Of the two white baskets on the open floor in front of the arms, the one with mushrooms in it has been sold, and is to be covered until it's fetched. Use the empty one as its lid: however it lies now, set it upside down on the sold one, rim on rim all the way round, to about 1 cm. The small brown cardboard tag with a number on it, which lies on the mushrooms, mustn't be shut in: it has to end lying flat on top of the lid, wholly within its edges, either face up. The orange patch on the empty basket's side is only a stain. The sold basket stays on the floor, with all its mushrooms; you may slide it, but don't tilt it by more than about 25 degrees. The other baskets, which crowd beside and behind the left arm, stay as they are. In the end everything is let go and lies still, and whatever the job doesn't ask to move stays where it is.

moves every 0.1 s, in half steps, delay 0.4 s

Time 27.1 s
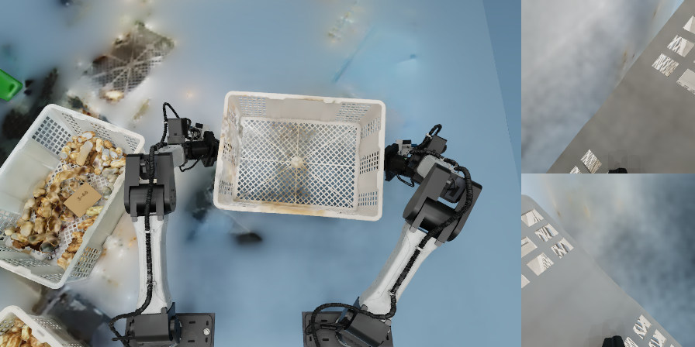C568 R583741353441561553533578447000 L474743364583547530533415540000

R427424495503482532500 L563368479507524476500
R428414493502482533500 L562362473506524478500
R428426493503482532500 L562372476507524476500
R427414490500482532500 L561356478507524476500
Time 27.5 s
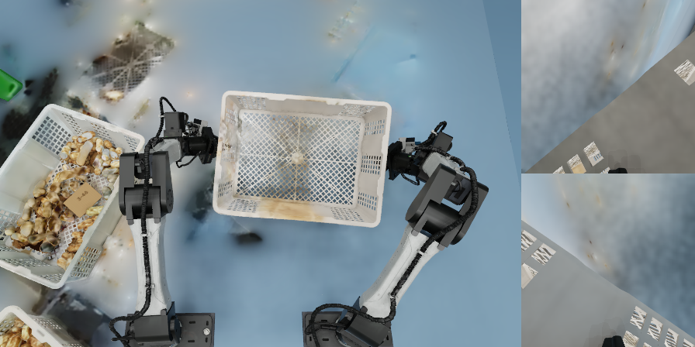C568 R582734351440561552533578447000 L473736364583547528534415540000

R427426490500484532500 L562364481509522477500
R429436491500484532500 L563370483511522477500
R428428488500484532500 L562366476507522476500
R428416481498482531500 L560360463501522478500
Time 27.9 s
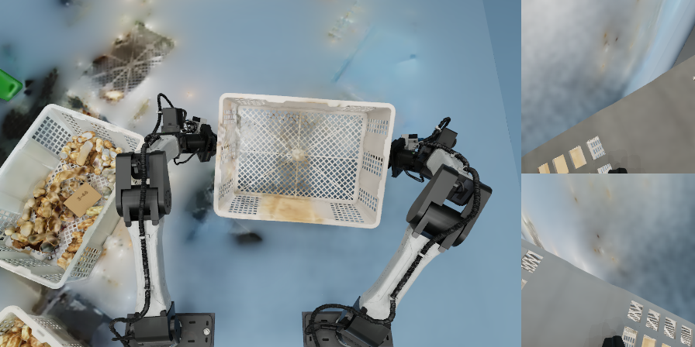C568 R582729351439561551534578448000 L473731362584548526535416542000

R428420484498484531500 L561366466504522477500
R428428488500484532500 L562372473507520476500
R427444486500486532500 L561384475509520477500
R426458480497486533500 L561394471507520476500
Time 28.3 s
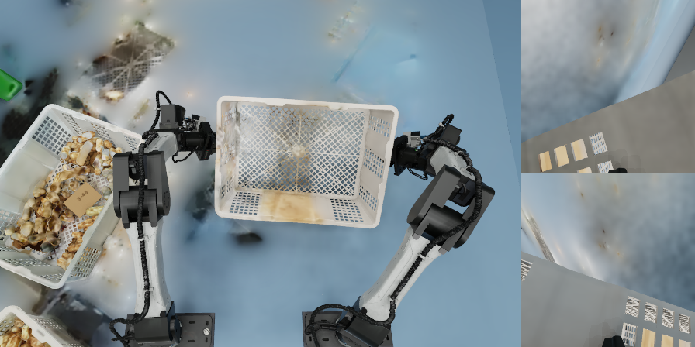C568 R582725351438561550534578448000 L473728362584548525535417543000

R425460473494486534500 L558396467507518476500
R423460469494486534500 L559396465504518477500
R421460466492488534500 L559396462504518477500
R421464468492488534500 L557400466504518477500
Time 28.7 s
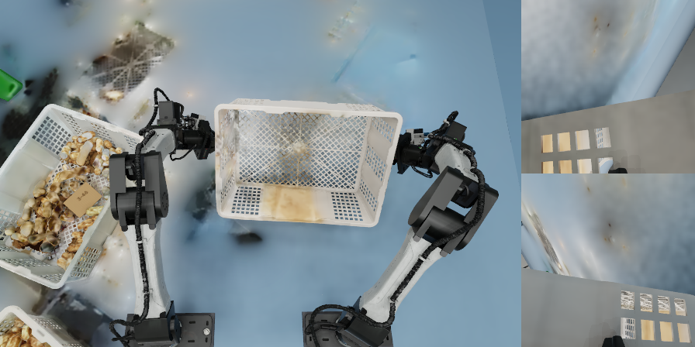C568 R582720350437560549535578448000 L473723360584549523536418544000

R423466474493488535500 L558404467505518475500
R424468479494488534500 L560408468505518475500
R424470479494488534500 L560408468505518475500
R423468481494488534500 L559408470505518475500
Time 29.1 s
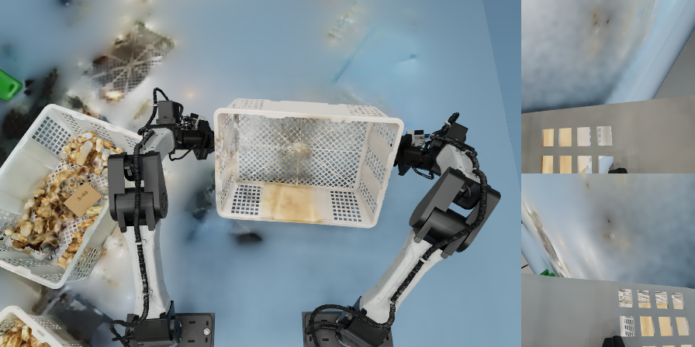C568 R582719348437560549534578448000 L473722359584549522536418545000

R423468481494488534500 L559408470507518476500
R423468481494488534500 L559410470507518476500
R425468482494488534500 L559410470505518475500
R424468484494488534500 L561410471505518475500
